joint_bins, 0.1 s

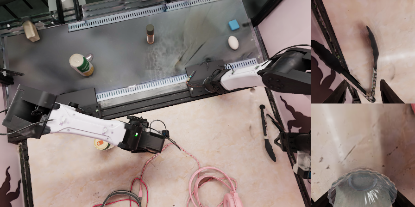R joints 60 98 57 -45 0 -20, 149 -49 27, 3 5 -100, 98 -18 2, 82. L joints 33 106 81 -61 1 46, 305 492 89, 8 3 -100, -23 -97 -5, 52. Camera 147 13 761, -16 4 -99, 23 97 0

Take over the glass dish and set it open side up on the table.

128 128 128 128 128 128 211 128 128 129 127 128 128 142
